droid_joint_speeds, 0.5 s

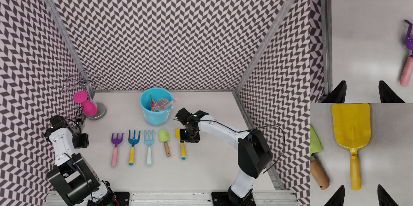R joints 36 103 77 -61 2 37, 279 -105 80, 6 2 -100, -2 -100 -2, 51. L joints 39 81 65 -60 8 33, 239 464 129, 25 2 -97, 9 -100 0, 51. Camera -106 69 884, 64 1 -77, 0 -100 -1

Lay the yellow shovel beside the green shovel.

[-0.15, -0.31, -0.19, 0.04, 0.09, -0.11, 0.45, 0.00, 0.00, 0.00, 0.00, 0.00, 0.00, 0.45]
